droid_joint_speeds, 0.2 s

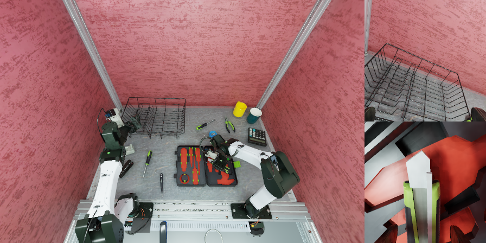R joints 30 94 56 -50 2 -26, 240 -173 30, 3 -2 -100, 83 -56 4, 57. L joints 10 58 49 -2 12 -24, 368 330 312, 98 -4 -21, 5 -90 43, 99. Camera -113 58 898, 62 0 -78, 1 -100 1

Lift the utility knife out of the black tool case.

[0.00, 0.00, 0.00, 0.00, 0.00, 0.00, 0.83, 0.00, 0.00, 0.00, 0.00, 0.00, 0.00, 0.00]
